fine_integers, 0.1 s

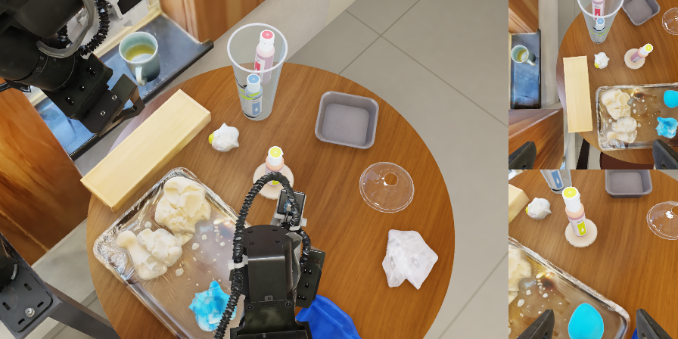R 313 4 137, 58 39 -71, 54 -84 -3, 67. L 272 252 322, 48 0 -88, -2 -100 -1, 94. Camera 140 -116 851, 29 29 -91, 70 -72 0
31301,404,13673,-26011,-7429,-10536,6665,27186,25201,32167,-30419,265,-7729,9400

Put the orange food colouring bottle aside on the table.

34681,5485,12783,-24501,-7938,-12208,6622,27186,25202,32168,-30419,265,-7729,9400
